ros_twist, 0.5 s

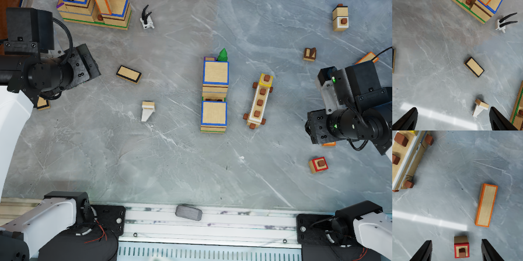R 221 -233 127, 31 3 -95, 24 -97 4, 52. L 298 307 181, 50 0 -86, 37 -90 22, 81. Camera -30 42 792, 32 0 -95, 4 -100 1

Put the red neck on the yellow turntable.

right_twist: {linear: {x: -0.079, y: -0.045, z: -0.055}, angular: {x: 0.00, y: 0.07, z: 0.04}}
right_gripper: {position: 0.052}
left_twist: {linear: {x: 0.000, y: 0.000, z: 0.000}, angular: {x: 0.00, y: 0.00, z: 0.00}}
left_gripper: {position: 0.081}
